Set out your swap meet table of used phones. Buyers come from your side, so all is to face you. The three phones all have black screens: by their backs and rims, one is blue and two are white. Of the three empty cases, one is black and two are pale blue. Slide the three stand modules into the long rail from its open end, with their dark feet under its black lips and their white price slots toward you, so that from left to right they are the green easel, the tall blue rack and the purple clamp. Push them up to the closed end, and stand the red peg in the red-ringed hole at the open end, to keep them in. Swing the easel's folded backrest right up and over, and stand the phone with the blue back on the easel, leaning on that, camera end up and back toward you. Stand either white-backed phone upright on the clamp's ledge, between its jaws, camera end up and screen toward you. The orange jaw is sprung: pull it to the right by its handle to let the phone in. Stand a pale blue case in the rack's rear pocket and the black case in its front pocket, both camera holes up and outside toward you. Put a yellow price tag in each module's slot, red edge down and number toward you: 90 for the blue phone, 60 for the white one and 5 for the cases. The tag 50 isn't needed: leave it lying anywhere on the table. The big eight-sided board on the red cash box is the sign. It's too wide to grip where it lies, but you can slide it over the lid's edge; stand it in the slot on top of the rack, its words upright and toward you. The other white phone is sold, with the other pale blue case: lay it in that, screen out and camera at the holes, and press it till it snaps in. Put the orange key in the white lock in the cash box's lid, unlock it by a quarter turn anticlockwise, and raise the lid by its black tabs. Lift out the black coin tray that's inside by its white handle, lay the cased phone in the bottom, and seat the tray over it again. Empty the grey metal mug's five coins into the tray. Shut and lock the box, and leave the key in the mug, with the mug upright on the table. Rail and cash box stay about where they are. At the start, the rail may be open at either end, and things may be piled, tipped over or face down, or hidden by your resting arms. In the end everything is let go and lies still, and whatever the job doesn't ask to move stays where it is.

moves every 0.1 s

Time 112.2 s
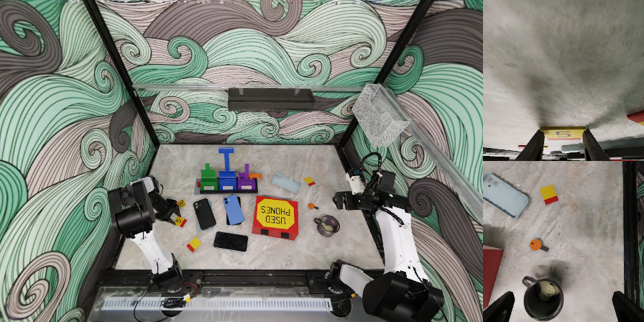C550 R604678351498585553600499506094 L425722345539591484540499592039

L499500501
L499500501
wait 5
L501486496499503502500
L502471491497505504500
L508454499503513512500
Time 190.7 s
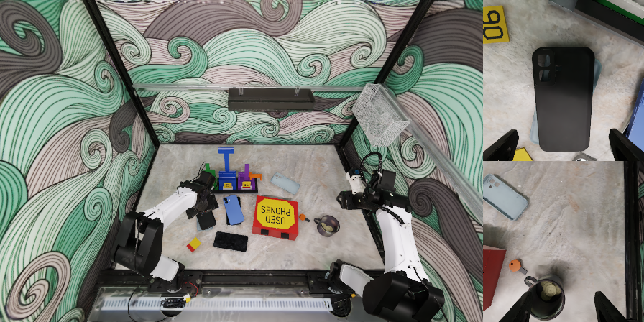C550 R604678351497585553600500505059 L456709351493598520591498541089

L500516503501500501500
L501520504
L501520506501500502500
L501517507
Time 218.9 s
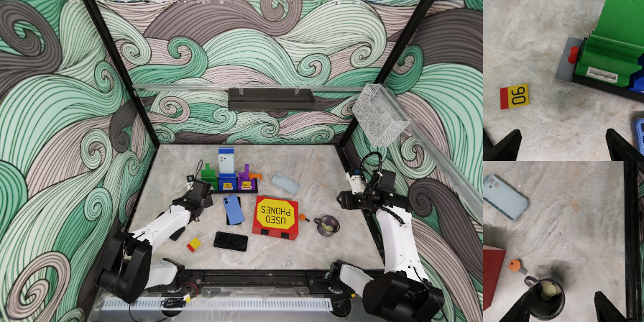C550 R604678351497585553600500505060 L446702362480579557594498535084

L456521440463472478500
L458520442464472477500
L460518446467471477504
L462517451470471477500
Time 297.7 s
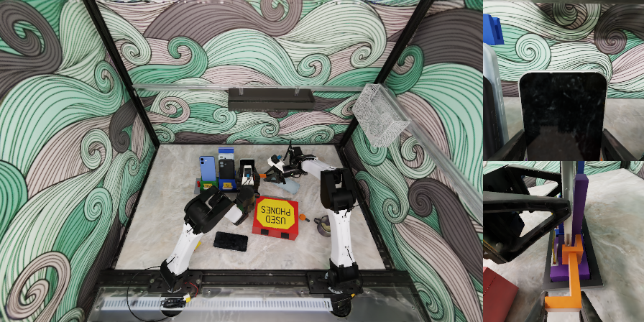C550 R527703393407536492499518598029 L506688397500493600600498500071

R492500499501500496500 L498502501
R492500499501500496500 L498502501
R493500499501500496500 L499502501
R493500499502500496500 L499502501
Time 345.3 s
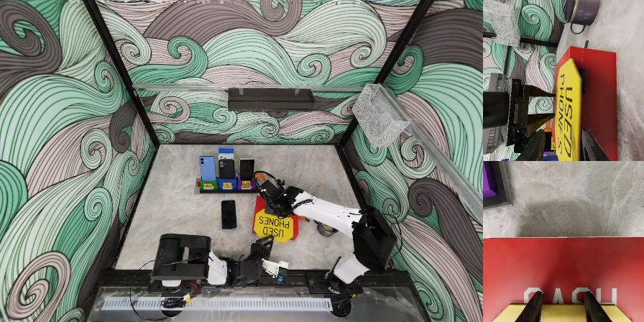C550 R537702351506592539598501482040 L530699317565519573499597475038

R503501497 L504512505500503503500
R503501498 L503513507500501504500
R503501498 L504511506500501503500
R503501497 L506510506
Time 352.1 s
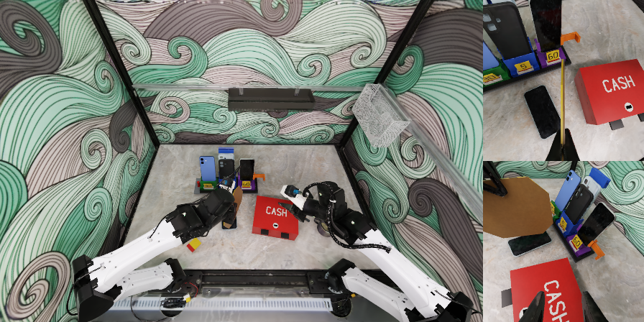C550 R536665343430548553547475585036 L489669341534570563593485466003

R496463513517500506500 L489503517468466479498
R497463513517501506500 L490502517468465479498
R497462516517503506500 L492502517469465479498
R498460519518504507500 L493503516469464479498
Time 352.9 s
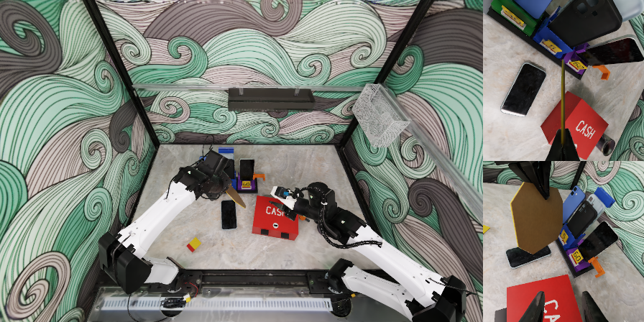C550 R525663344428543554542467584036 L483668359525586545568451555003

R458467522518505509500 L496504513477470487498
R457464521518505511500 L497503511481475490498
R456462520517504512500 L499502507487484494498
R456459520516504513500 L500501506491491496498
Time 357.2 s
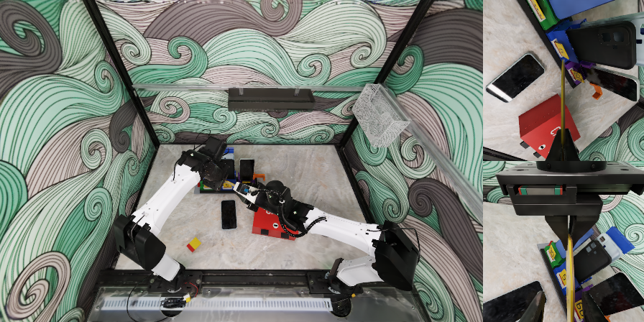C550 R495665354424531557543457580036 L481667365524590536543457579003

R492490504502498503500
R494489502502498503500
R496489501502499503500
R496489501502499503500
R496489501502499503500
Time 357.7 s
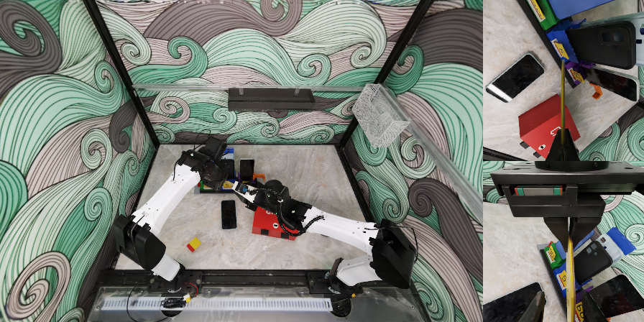C550 R494665355424531557543457580036 L481667365524590536543457579003

R496489501502498503500
R497490500502499503500
R498494500
R499498500
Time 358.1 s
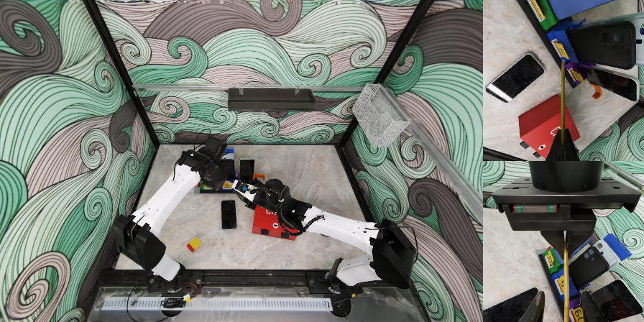C550 R493662355423528557543457579036 L481667365524590536543457579003

hold
hold
hold
hold
R500501500499500499464
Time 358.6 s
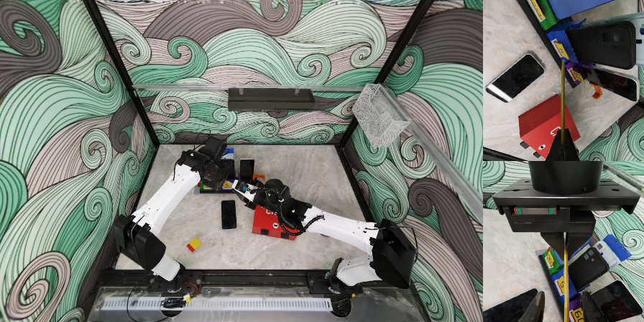C550 R493662355422527557543457579025 L481667365524590536543457579003

R500501500499500499464
R500501500499500500486
hold
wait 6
L500500500500500500538
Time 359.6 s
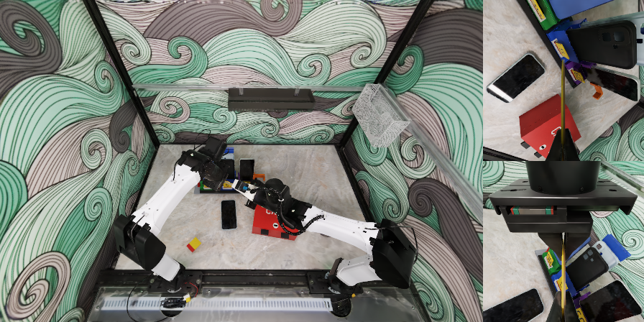C550 R493662355423527557543457579003 L481667365524590536544457579009

L500500500500500500538
L500500500500500500524
R501497500 L499501498
R501495500 L499501498
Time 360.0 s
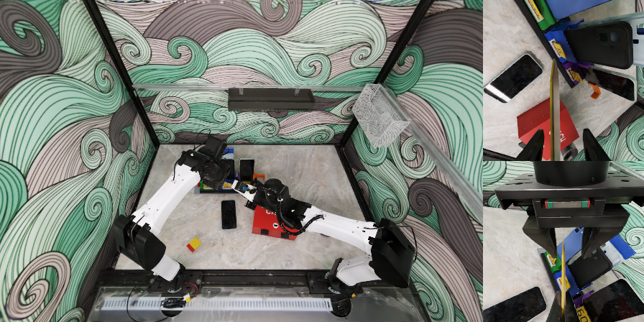C550 R493664355422529556542458580003 L482667365524590537543456579040

R501495501 L499501498
R501495501 L499501498
R501495501 L499501498
R501496500 L499501498
R500496500 L499501498
R500496500 L499501498
R500496500 L499501498
R500496500 L499501499
R500496500
R501496500
R500496500
R500496500
R500496500
R500496500
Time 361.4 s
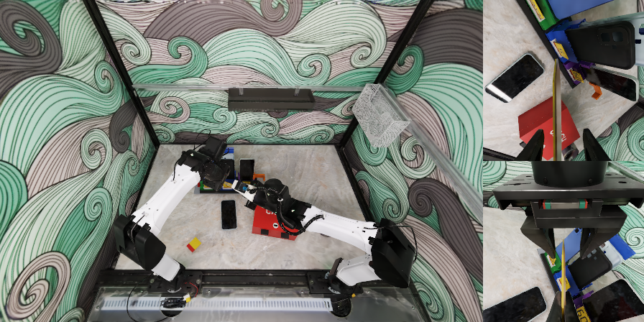C550 R493663355422529556543458580003 L481667365524590536543457579040

R500497500
R500498500
hold
hold
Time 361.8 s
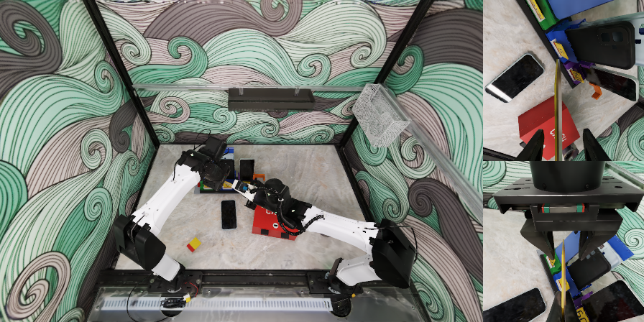C550 R493663355422528556543458580003 L481667365524590536543457579040

hold
L494492490497501502500
L487483480495502504500
L482471480500507505500
L480461486507513505500
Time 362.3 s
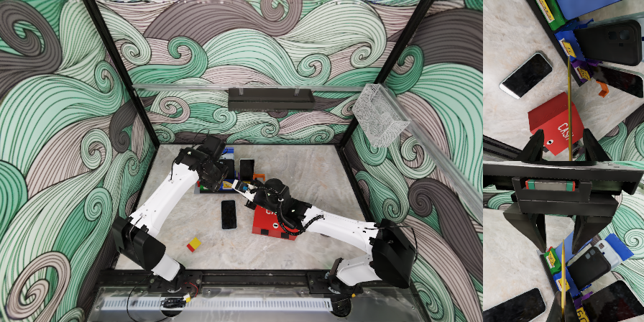C550 R493663355422528556543458580003 L479664361522592532548461579040

R498496499500498502498 L468466490514522509500
R497491499500497505498 L458472492518531513500
R495478502498492516498 L448482492519536519500
R496466505495488527498 L444492491518538523500
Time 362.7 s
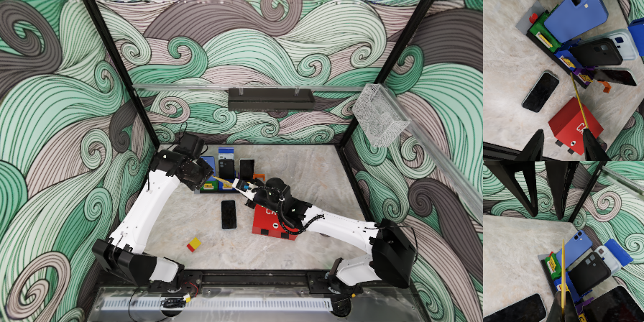C550 R492659355419522554543461581003 L464656358520589541569458559040

R502459514491482536498 L446502493517538525500
R506461517489477540498 L448507496517537525500
R508478522485472535498 L452511500517535524500
R508491524483468528498 L456511504518533524500
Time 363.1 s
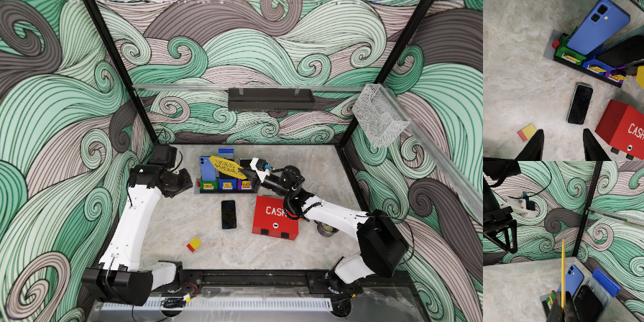C550 R496646366409492540541484590003 L445662354512589545591472531040

R508493530484467519498 L459514505517531523500
R508487535486467512498 L459515506517530522500
R507482538490471507498 L462515507515527521500
R504485539490475503498 L465515507514524520500
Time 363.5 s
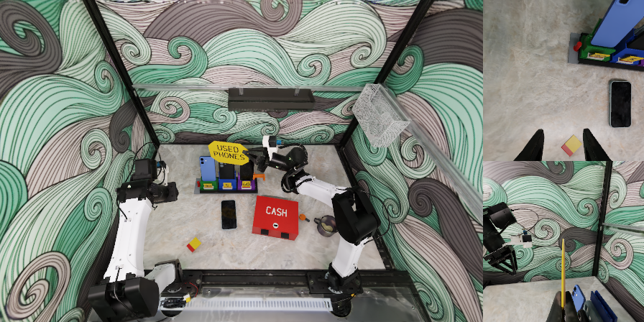C550 R500637381404478516518495598003 L430672351506587549599488508040

R499495540489480501498 L471516504510518516500
R495503543487483499498 L473518500506512512500
R492511543486488498498 L483508503505508508500
R490515545486491498498 L492498507506506505500
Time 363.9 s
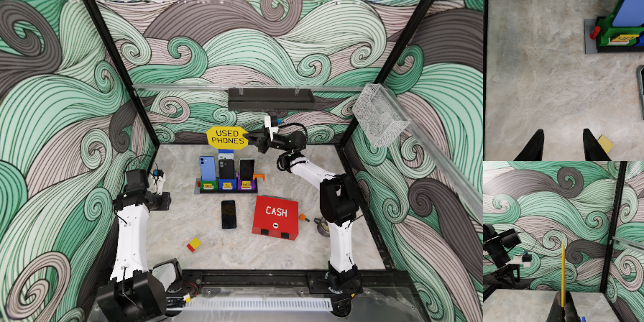C550 R499628393404473500502492600003 L422680348502588548600498499040

R488517539487495498498 L498491510507505503500
R486518535488497498498 L499491510507503502500
R489520528488499497498 L500492509506502501500
R490520525489500497498 L500492508506502501500
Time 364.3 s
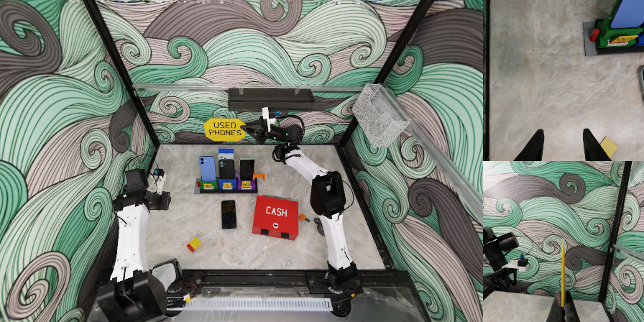C550 R497623398404471495498488599003 L422679349502586550600500496040

R492525522487501496498 L500493506505501501500
R492529521486501496498 L500495504503501500500
R493533521485501496498 L500498503
R493533521485501496498 L500500501
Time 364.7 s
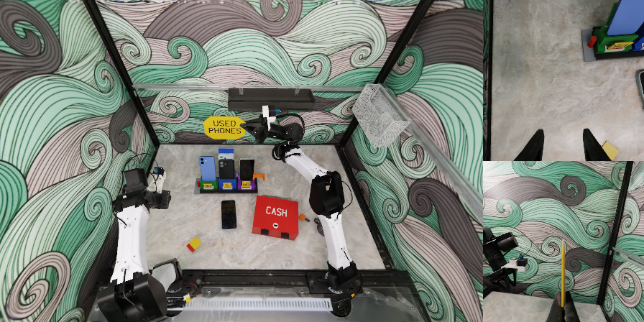C550 R497622399405470494498487599003 L422678351503585553600500494040

R494533521485501496498
R494532520486501496498
R494528518487501496498
R496519513490501497498
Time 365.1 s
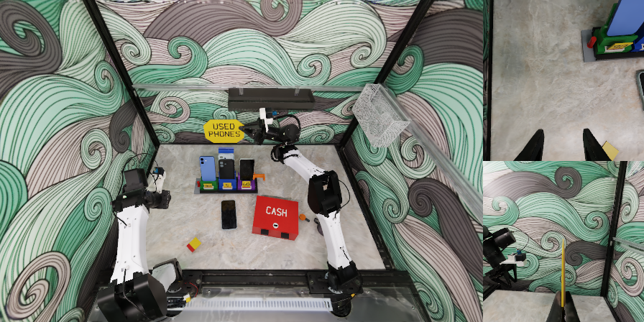C550 R496629402404473497498495600003 L422678351503584553600500494040

R498509508493501499498
R500501503497501500498
R500499501
R501498501
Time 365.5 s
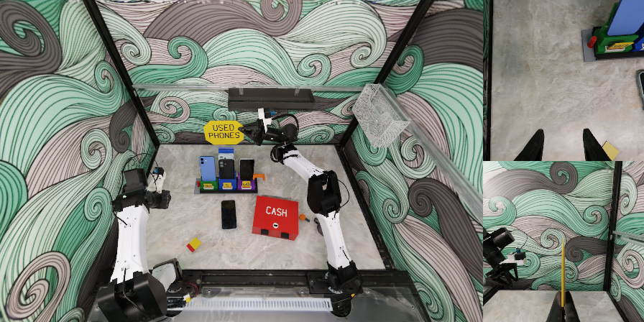C550 R495631404403474498498500600003 L422678351503585553600500494040

R501498501
hold
hold
hold
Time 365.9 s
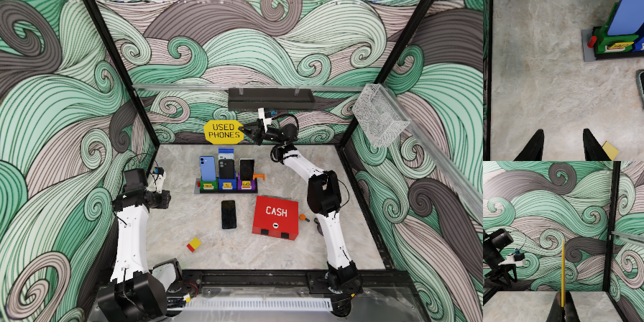C550 R495631404404474499498500600003 L422678351503585553600500494040

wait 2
R502505501502500501498
R504511502
R504512503503500501498
R503517504
R503519506
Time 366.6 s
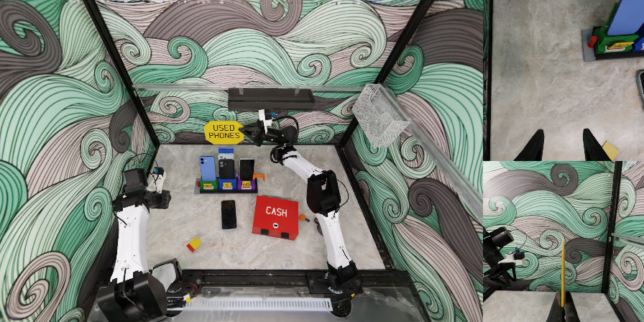C550 R495632404404473498498497600003 L422678351503585553600500494040

R503518505
R503515504
R503514504499500499498
R502515504
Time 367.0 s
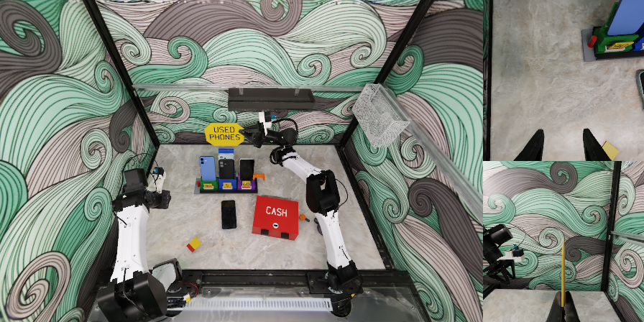C550 R496635404404473498499498600003 L422678351503585553600500494040

R502516504
R502515504
R502513504
R502510503
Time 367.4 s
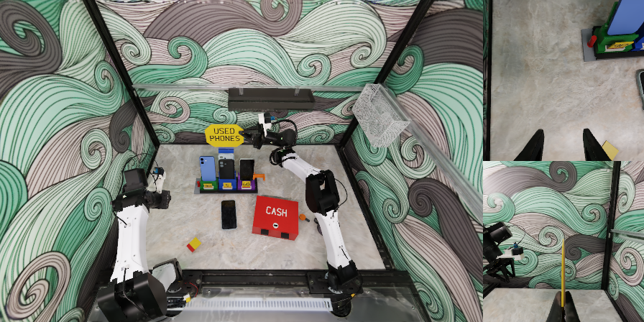C550 R496637405404473498499498600003 L422678351503585553600500494040

R502509503
R502508503
R502508503
R502507502
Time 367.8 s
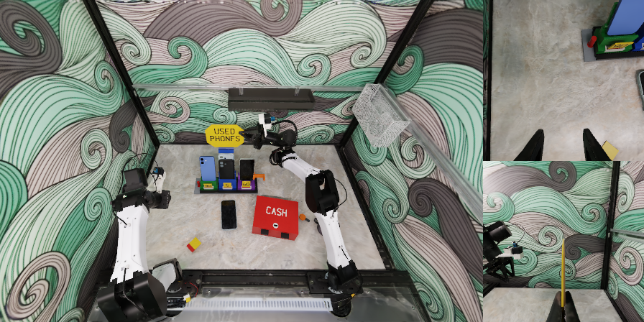C550 R496638405404473499499498600003 L422678351503585553600500494040

R501505501
R500503500
hold
hold
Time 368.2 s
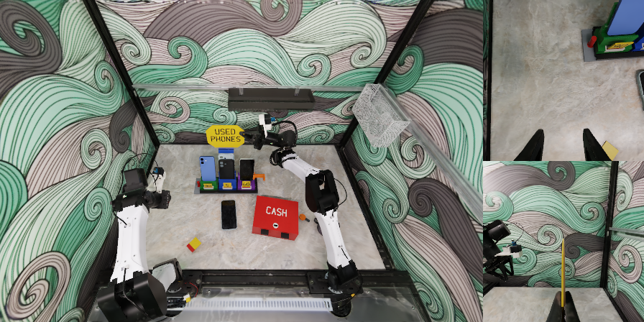C550 R496639406404473499499499600003 L422678351503585553600500494040

hold
R500499498
R500499498
R499499498
R500499498
hold
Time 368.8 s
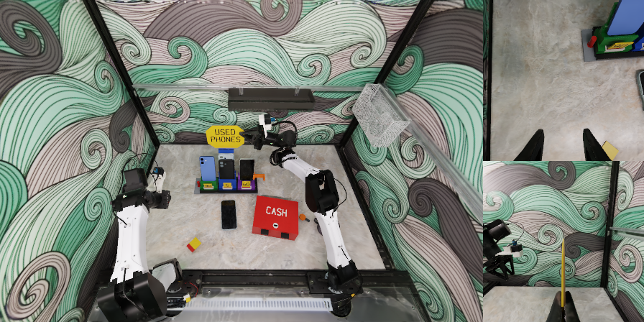C550 R496639406404473499499499600003 L422678351503585553600500494040

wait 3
R499500499
R499502499499500500498
R498504499
R498505499
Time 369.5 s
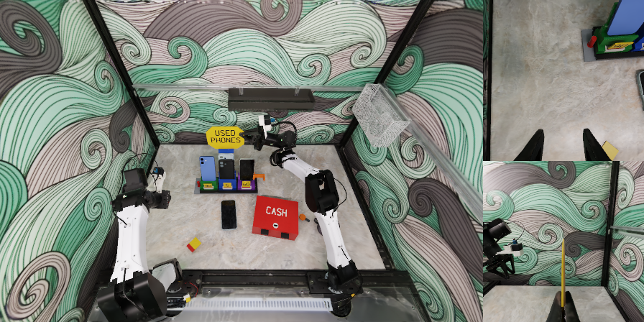C550 R496640405404474498499499600003 L422678351503585553600500494040

R497504498
R498504499
R498506499
R498506500
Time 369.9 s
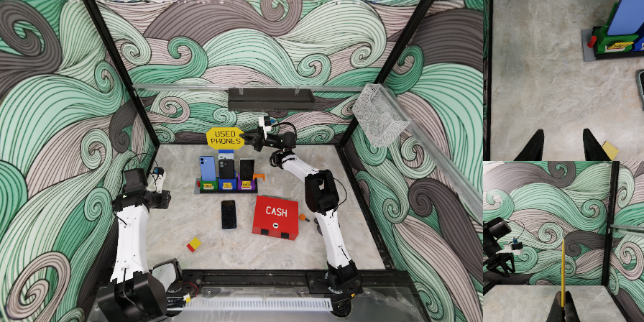C550 R496641405404474499499499600003 L422678351503585553600500494040

R498509500
R499511501
R499511502
R498509502
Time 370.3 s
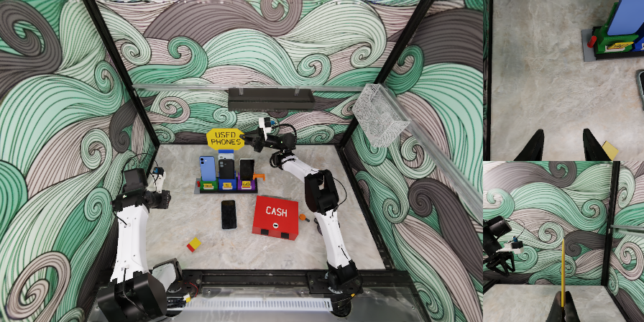C550 R496642405404473498499498600003 L422678351503585553600500494040

R498508502
R498506502
R498505502
R498505502
R499504502
